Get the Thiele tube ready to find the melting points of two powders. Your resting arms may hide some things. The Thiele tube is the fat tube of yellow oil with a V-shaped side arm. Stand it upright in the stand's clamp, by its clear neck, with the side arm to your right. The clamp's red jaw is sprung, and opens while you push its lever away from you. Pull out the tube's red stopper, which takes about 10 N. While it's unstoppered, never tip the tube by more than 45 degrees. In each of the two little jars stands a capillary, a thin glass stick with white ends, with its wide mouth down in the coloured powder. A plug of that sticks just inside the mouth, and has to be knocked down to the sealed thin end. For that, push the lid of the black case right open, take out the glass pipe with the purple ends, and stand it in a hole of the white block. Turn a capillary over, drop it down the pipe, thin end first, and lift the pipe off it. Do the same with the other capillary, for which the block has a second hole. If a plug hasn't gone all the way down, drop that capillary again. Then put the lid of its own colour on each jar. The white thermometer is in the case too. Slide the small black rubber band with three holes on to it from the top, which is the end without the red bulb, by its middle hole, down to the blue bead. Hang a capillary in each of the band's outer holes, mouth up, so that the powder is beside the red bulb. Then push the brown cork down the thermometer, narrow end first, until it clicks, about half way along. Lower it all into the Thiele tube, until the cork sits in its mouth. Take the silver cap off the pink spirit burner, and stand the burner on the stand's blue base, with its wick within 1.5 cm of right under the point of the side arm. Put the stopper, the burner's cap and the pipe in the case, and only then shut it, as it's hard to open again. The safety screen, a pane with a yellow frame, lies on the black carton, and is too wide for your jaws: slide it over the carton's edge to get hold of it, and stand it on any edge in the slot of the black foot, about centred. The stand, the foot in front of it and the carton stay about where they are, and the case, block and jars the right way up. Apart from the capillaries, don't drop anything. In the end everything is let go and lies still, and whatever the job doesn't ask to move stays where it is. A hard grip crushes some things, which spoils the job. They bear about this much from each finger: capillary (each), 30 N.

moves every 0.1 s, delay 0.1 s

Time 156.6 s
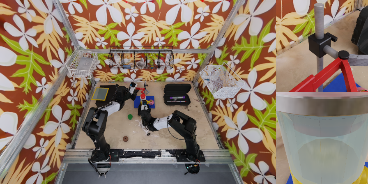C551 R508692381493515599600501507039 L501679398570525567569501427000

R499503500
R499503500
R499503500
R499503500
R499503500
R499503500
R500503500
R500503500
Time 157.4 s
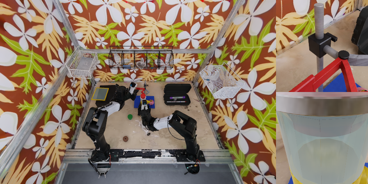C551 R508692381492515599600501508039 L501679398570525567569501427000

R500502500
hold
hold
hold
